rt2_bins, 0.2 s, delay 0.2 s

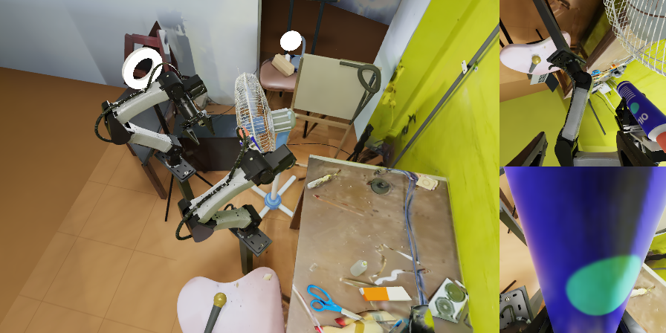R 142 -160 262, 43 51 -74, 89 -35 28, 49. L 88 73 256, -8 -79 -61, 79 -42 44, 69. Camera -278 -524 1127, 38 37 -85, 70 -71 0

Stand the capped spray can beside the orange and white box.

0 142 109 128 125 128 103 238 128 128 128 128 128 128 64
